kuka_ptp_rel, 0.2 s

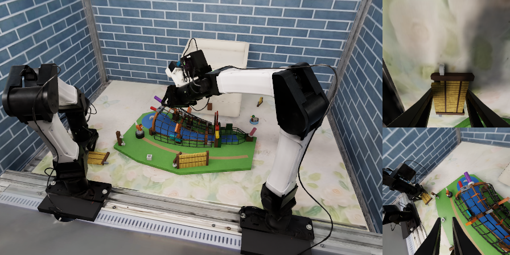R joints 51 90 69 -17 -14 15, 259 75 220, 30 75 -60, 73 -58 -36, 20. L joints 19 75 30 -45 -1 -74, 156 363 17, 0 1 -100, 100 6 0, 59. Camera -467 -153 704, 77 15 -62, 20 -98 0

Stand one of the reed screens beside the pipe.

R: PTP_REL {A1 0.68, A2 1.25, A3 0.14, A4 2.01, A5 0.65, A6 0.21}
R: GRIP(25.6)
L: PTP_REL {A1 0.12, A2 -2.36, A3 2.38, A4 -6.72, A5 0.35, A6 0.34}
L: GRIP(18.7)
